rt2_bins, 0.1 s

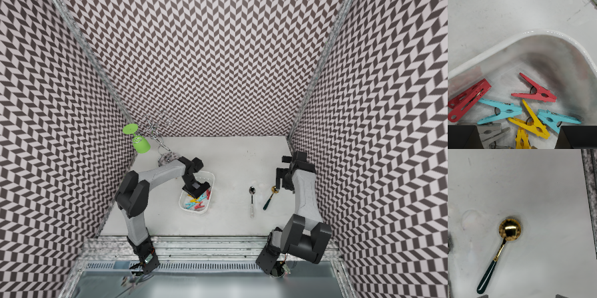R 228 -385 137, 29 -8 -95, -18 -98 2, 74. L 263 102 40, -29 -21 -94, -74 67 8, 23. Camera -113 -88 881, 64 2 -77, 0 -100 -2

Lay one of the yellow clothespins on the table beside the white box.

0 128 128 128 128 128 128 0 128 128 126 129 129 127 176
